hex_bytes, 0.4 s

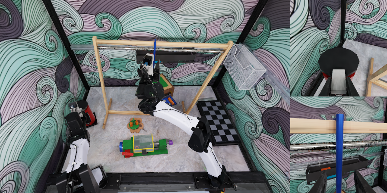R 43 382 552, 31 -35 88, 94 1 -33, 41. L -389 679 457, -38 32 87, 91 0 40, 22. Camera 888, 0 76 65, 100 0 0

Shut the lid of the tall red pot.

7F981A7157FB8018078A27DC7F97FE8018547FAD11
